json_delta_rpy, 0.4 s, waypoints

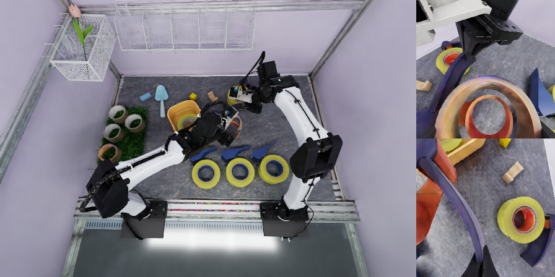R 437 -133 168, 25 41 -88, 96 -19 19, 3. L 328 -68 190, 57 -64 -52, -74 -67 0, 85. Camera 0 0 851, 38 3 -93, 2 -100 -3

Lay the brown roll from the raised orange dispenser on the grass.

{"right": {"position": {"x": -0.4, "y": 2.2, "z": 1.1}, "rotation": {"roll": 1.5, "pitch": 0.6, "yaw": -0.3}, "grip": 0.00}, "left": {"position": {"x": -0.9, "y": 1.6, "z": 19.6}, "rotation": {"roll": -1.7, "pitch": -2.2, "yaw": 0.3}, "grip": 0.49}}
